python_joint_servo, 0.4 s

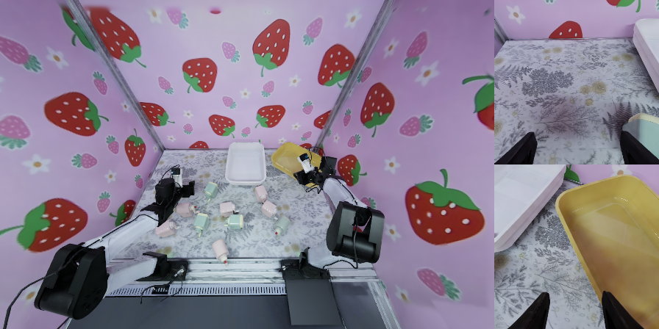R joints -17 91 60 -18 -28 -30, 420 -348 149, 69 29 -66, 40 -92 2, 50. L joints -10 71 30 11 -9 -4, 366 265 144, 87 0 -50, -1 -100 -1, 80. Camera -53 -57 801, 64 0 -77, -1 -100 0
right.servo_j([-0.290, 1.590, 1.047, -0.311, -0.493, -0.523])
right.gripper.move(0.050)
left.servo_j([-0.180, 1.241, 0.528, 0.198, -0.161, -0.066])
left.gripper.move(0.080)

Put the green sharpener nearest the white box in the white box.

right.servo_j([-0.323, 1.966, 1.597, -0.894, -0.508, -1.135])
left.servo_j([-0.478, 1.288, 0.508, 0.246, -0.163, -0.079])
